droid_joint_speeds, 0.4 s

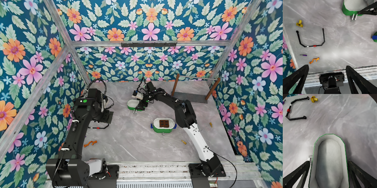R joints 32 149 128 -36 -35 -37, 467 100 42, 5 71 -70, 99 -15 -7, 93. L joints 0 73 73 -75 3 9, 251 294 206, 25 -5 -97, -18 -98 0, 88. Camera -114 71 888, 63 0 -78, -2 -100 -1

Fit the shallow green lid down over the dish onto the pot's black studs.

[0.00, 0.00, 0.00, 0.01, 0.00, 0.00, 0.00, 0.00, 0.00, 0.00, 0.00, 0.00, 0.00, 0.06]
